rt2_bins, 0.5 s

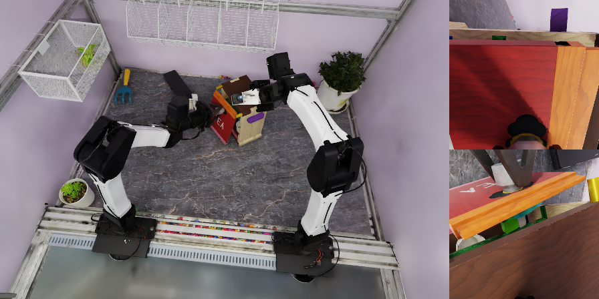R 435 -76 223, 38 51 -77, 79 25 56, 0. L 426 32 161, 63 -73 -25, 15 -20 97, 28. Camera -160 -30 888, 50 3 -87, 10 -100 2

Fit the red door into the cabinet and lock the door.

0 128 128 128 128 128 128 255 127 127 127 127 128 128 255
